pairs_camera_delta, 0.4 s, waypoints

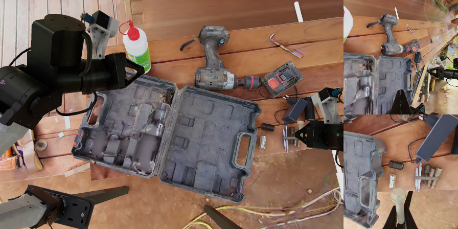R 351 55 652, -28 6 96, 95 14 27, 11. L -71 -96 527, 71 -19 68, 70 2 -72, 0. Camera 769, 0 -25 -97

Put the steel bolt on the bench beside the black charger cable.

R: position x=+79 y=+5 z=+17 rotation rx=-0.8 ry=+14.6 rz=-4.5 grip=-11 | L: position x=-4 y=+1 z=+4 rotation rx=-0.5 ry=-1.2 rz=-0.6
